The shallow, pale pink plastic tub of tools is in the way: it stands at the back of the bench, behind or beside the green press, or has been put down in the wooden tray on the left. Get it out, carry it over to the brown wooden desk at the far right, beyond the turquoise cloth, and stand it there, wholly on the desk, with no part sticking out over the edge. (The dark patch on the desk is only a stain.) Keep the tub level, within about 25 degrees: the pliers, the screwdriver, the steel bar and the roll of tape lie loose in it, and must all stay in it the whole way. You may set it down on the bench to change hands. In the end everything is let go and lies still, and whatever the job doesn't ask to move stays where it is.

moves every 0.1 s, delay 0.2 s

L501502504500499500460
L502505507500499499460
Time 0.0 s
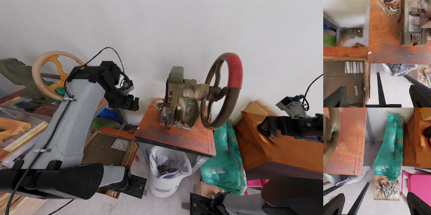C544 R614582301509588547598501480092 L458583336513589543597498477092

L505511517500497498460
L508517524499496497478
L511523530499494496489
L511526532498493495500
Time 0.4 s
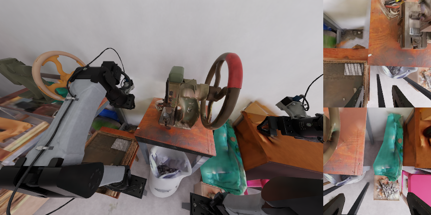C544 R614582301509588547598501480092 L459583338513589545597497478042

L510523527498493495500
L510523527498493495500
L511523530499493495500
L512524531499493495500
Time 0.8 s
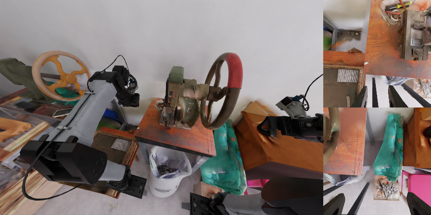C544 R614582301509588547598501480092 L462591349515588545598492483032

L512527532498492495500
L512527532498492495500
L511527532498492495500
L511527532498492495500
